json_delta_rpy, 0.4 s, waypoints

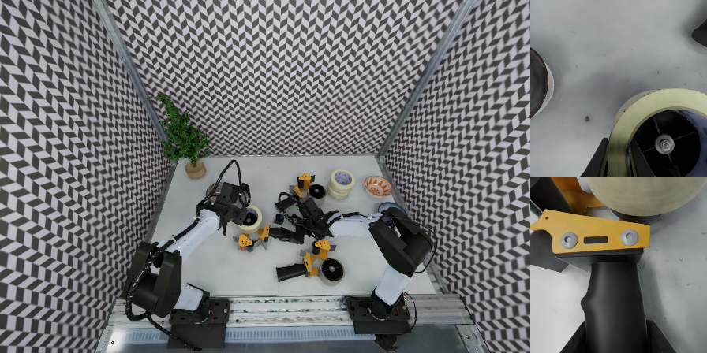R 268 6 33, 10 67 -73, 99 -16 0, 46. L 334 184 105, 51 -17 -84, -45 -89 -9, 18. Camera -115 77 881, 63 0 -78, -1 -100 -1

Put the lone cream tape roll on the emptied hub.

{"right": {"position": {"x": -0.1, "y": 0.0, "z": 0.0}, "rotation": {"roll": 0.0, "pitch": 0.1, "yaw": -0.1}, "grip": 0.37}, "left": {"position": {"x": -3.2, "y": 1.8, "z": -17.5}, "rotation": {"roll": 0.2, "pitch": 1.7, "yaw": -0.5}, "grip": 0.00}}
